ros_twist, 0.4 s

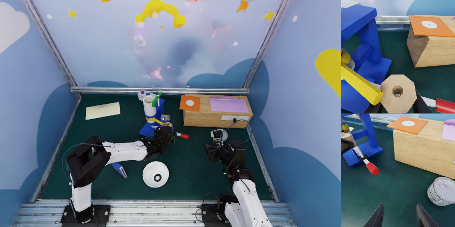R 276 -261 149, 81 33 -48, 37 -93 -1, 47. L 379 -51 137, 88 -20 -43, -18 -98 9, 40. Camera -131 -47 880, 63 -2 -77, -1 -100 2

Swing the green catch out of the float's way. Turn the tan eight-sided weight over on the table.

right_twist: {linear: {x: 0.000, y: 0.000, z: 0.000}, angular: {x: 0.00, y: 0.00, z: 0.00}}
right_gripper: {position: 0.048}
left_twist: {linear: {x: 0.005, y: -0.001, z: 0.005}, angular: {x: -0.02, y: -0.02, z: -0.01}}
left_gripper: {position: 0.029}
